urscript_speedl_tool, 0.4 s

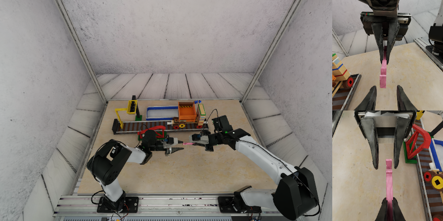R 143 703 377, -74 66 16, -2 -26 96, 7. L 78 718 374, 100 8 4, 2 24 -97, 30. Camera 880, -1 75 66, 100 1 0

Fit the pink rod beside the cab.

speedl(in_tool([0.000, 0.000, 0.000, 0.00, 0.00, 0.00]), a=5) # right
rq_move(255) # right
speedl(in_tool([0.000, 0.002, 0.000, -0.01, -0.01, -0.01]), a=5) # left
rq_move(174) # left
